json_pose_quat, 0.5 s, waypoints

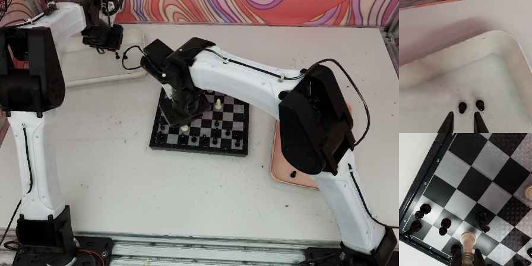R 309 69 65, 15 9 -98, 51 -86 0, 12. L 578 297 61, 52 -6 -85, -15 -99 -2, 17. Camera -126 1 708, 53 4 -85, 5 -100 -1
{"right": {"position": [0.309, 0.069, 0.065], "rotation": [0.023, -0.961, -0.262, -0.086], "gripper": 0.012}, "left": {"position": [0.578, 0.297, 0.061], "rotation": [0.009, 0.959, -0.076, 0.272], "gripper": 0.017}}

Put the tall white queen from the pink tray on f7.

{"right": {"rotation": [0.024, -0.961, -0.263, -0.086], "gripper": 0.005}, "left": {"position": [0.579, 0.298, 0.059], "rotation": [0.020, 0.959, -0.082, 0.272]}}
